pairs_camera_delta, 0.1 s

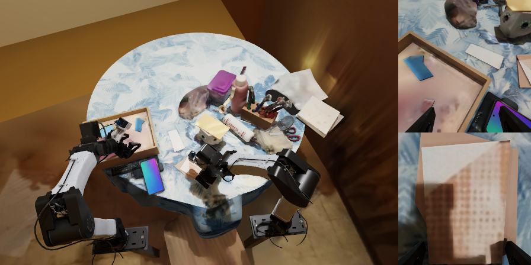R 29 180 977, -28 31 91, 57 -71 42, 93. L -281 36 929, 53 -16 84, 77 50 -39, 74. Camera 942, -2 -54 -84

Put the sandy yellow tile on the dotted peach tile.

R: position x=+2 y=-29 z=-32 rotation rx=-1.1 ry=+1.0 rz=-0.3 grip=+1 | L: position x=+0 y=+0 z=+0 grip=-1
